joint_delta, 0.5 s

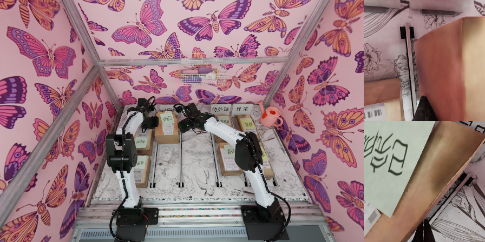R joints 39 133 118 -35 -10 4, 457 95 129, 37 53 -76, 65 -73 -19, 0. L joints -2 119 99 -51 15 -2, 477 245 109, 32 -28 -91, -9 -96 27, 0. Camera -98 80 887, 62 0 -78, -1 -100 -1

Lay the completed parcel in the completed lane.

R519499466595474502500 L481517473528555500500
